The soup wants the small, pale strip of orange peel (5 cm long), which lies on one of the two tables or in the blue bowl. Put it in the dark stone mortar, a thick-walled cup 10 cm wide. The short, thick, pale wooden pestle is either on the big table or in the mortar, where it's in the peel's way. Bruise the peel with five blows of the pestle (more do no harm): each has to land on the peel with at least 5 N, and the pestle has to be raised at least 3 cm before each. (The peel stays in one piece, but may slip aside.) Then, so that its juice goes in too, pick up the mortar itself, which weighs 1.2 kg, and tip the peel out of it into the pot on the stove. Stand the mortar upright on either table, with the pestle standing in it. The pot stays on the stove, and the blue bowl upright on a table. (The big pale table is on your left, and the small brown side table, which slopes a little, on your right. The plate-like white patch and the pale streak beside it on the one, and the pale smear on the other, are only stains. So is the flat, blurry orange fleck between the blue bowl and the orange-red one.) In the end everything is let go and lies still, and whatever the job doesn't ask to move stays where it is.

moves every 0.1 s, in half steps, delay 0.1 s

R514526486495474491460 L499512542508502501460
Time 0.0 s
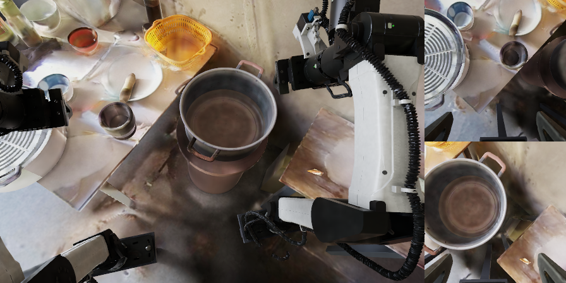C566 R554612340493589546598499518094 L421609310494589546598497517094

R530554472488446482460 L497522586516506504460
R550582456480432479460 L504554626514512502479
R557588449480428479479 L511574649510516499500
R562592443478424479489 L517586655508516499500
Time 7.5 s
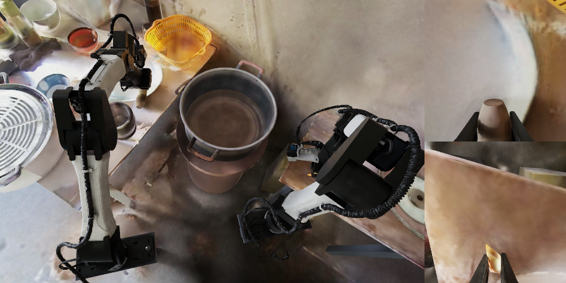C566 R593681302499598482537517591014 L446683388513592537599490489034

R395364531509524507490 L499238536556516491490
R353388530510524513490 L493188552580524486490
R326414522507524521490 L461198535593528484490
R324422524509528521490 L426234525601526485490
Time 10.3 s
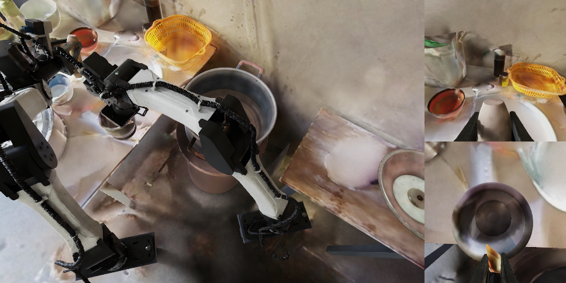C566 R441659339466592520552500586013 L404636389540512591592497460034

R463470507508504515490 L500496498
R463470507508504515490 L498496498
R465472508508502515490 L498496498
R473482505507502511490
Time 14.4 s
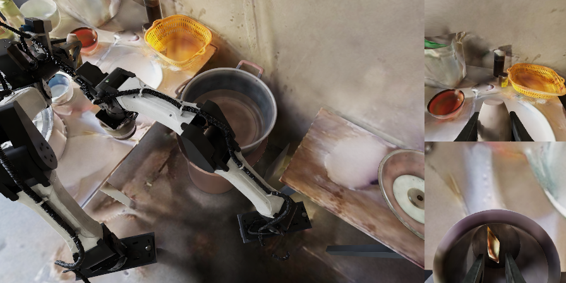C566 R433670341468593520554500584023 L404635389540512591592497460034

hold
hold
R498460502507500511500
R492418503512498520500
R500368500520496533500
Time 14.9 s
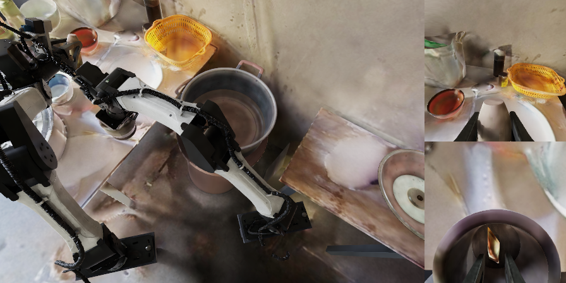C566 R433669341468593520554500584023 L404635389540512591592497460034

R502318500526494546500
R516314498531492554500
R520326499533490559500
R543362493531488558500 L516494482504498501490
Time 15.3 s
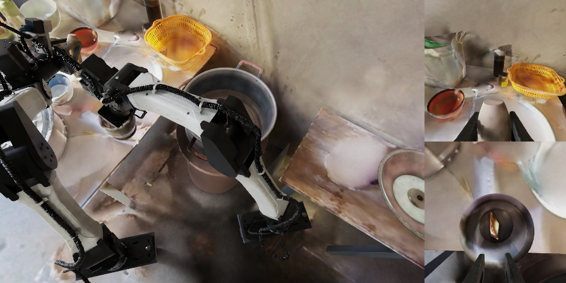C566 R440655337459588525552500586023 L404635389540512591592497460034

R553384495529486558500 L533486462508496503490
R572392489529486558500 L563480435508496503490
R583382484533486561500 L583458422511498505490
R574382487531490556500 L600448412513500506490
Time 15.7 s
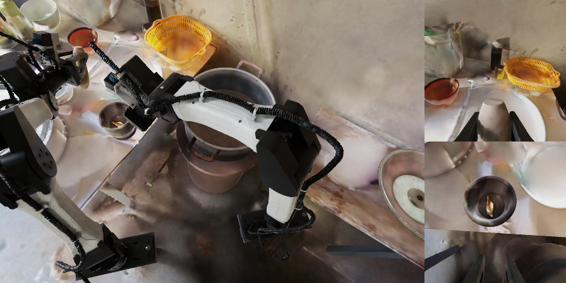C566 R457648333446579529549502587023 L410640380538516591592494462034

R562390492530492550500 L602454408512500503490
R522410501525492541500 L594466413510500501490
R498436502520492531500 L585476420508500501490
R481446504517492524500 L568478438506500499490
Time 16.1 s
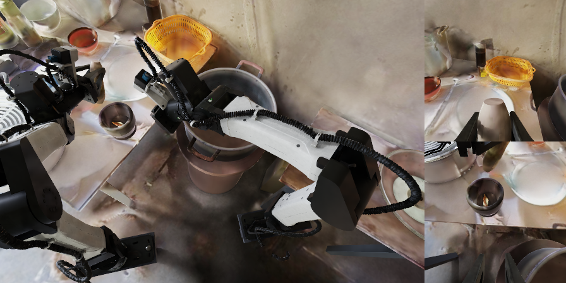C566 R470639331435568534549503587023 L427636364540515590592496460034

R479450503516494520500 L557478451506500499490
R481450504514494520500 L531478476506500499490
R483452504514494520500 L513484492
R485454504512496518500 L502486502
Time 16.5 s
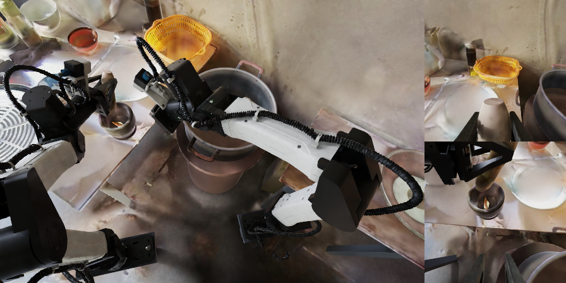C566 R469638331433566534547502588023 L436635355541514590591498459034

R490460503510496515500 L502490502
R491470505507498511500 L502490502
R496486503503500506500 L504490502
R499498504 L504490502
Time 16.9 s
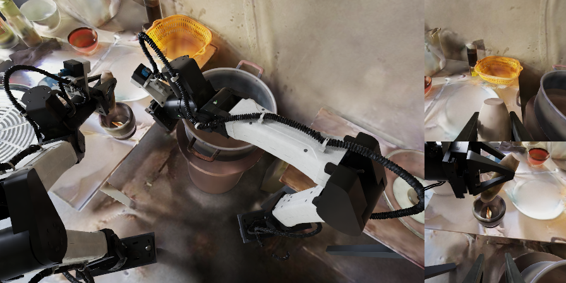C566 R467633331428559535545502589023 L436635355540514590591498460034

R502502502 L504492502
R502504502 L504496502
R502506502 L502498500
R502506500
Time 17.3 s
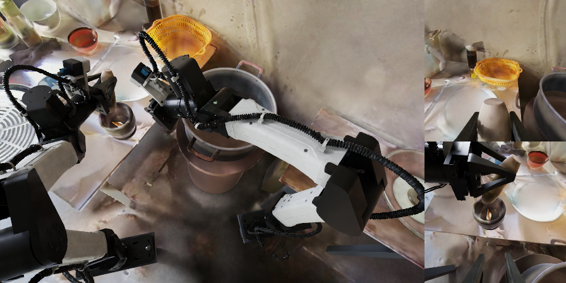C566 R467633331427558536545502589023 L436634356541512591591497459034

R502506500
R502504500
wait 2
L502530500
L502554498
L502572498
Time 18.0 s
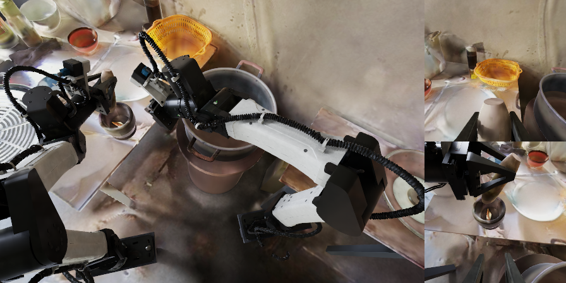C566 R467633331427558536545502589023 L436634355541511591591498459034

L501564504
L499550504
L499536504
L499542504
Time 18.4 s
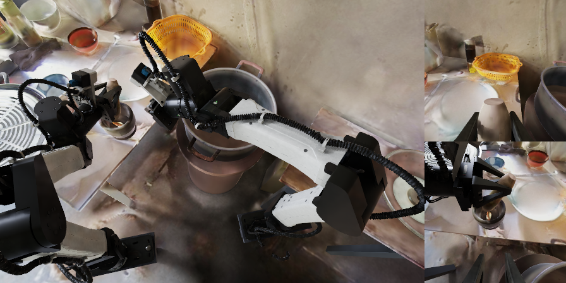C566 R467633331427558536545502589023 L437642355541512591591497459034

L499546504
L502542502
L502536502
L500534502
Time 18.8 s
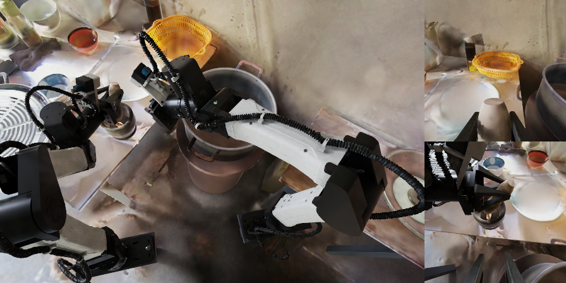C566 R467633331427558536545502589023 L437646355541511591591498459034

L500536502
L500538502
L500534502
L500528502
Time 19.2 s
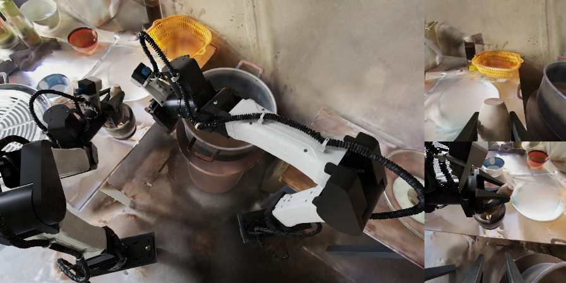C566 R467633331427558536545502589023 L437649355541511591591499459034

L500524502
L500524500494502499490
L500526500492502499490
L500526500492502497490
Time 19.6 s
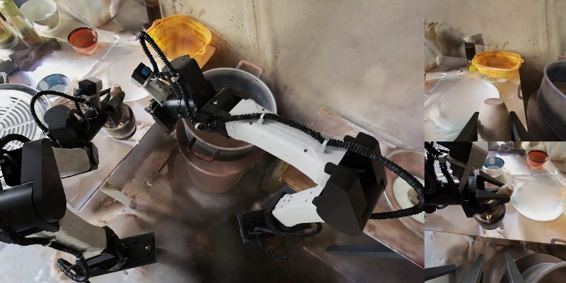C566 R467633331427558536545502589023 L437649355541510591591499459034

L498524502494500497490
L498518500
L498506500
hold
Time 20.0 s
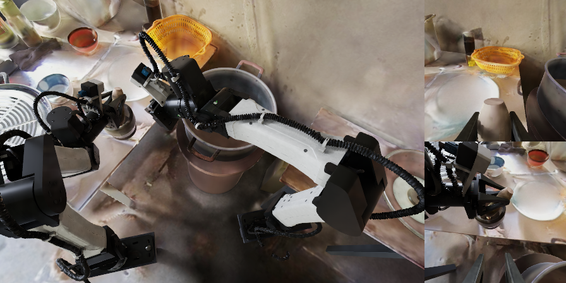C566 R467633331427559536545502589023 L437653355541513590591497459034

L498496500
L500496500
hold
hold
hold
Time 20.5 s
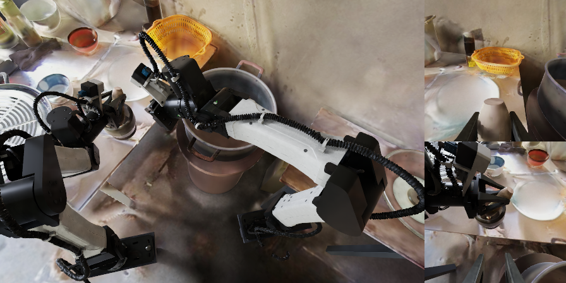C566 R467633331427559536545502589023 L437652355541512591591497459034

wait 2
L500500498498500500523
L500500498498500500523
L500500500498500500521
hold
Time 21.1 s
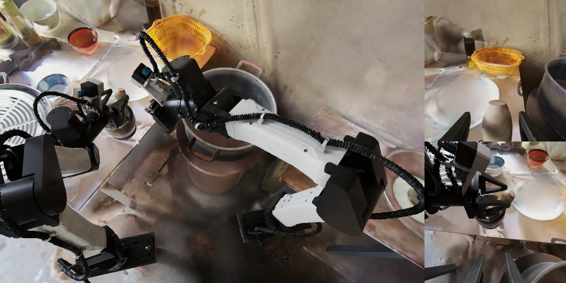C566 R467633331427559536545502589023 L437652355541512591591497459055

hold
hold
L495502463490506497500
L487504426482510496500
R476510511479500509540 L467496395476500495500
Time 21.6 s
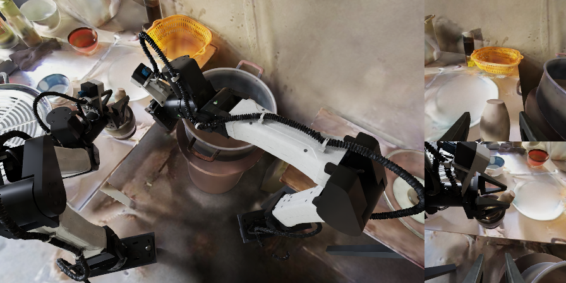C566 R467633331427559536545502589023 L437652353542513590591496459055

R455520520455500519540 L448492387472490496500
R434536546436502524525 L464504405464486497500
R424548555428502527500 L481524425456484498500
R422550559430502527500 L496544435446482495500
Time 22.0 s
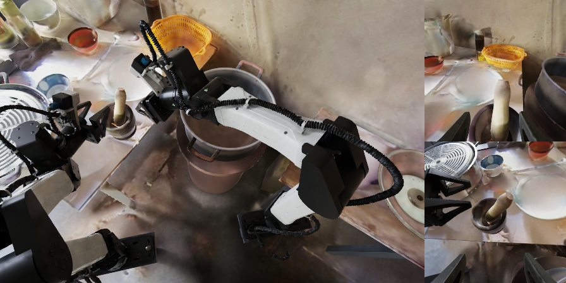C566 R462637339426561528549521585065 L428644338534519592594495467055

R422544559434502526500 L490552436440476496500
R431532550449500524500 L481546431436470500500
R442524541461500521500 L473534428433466504500
R464514516474496515500 L466528417429460507500
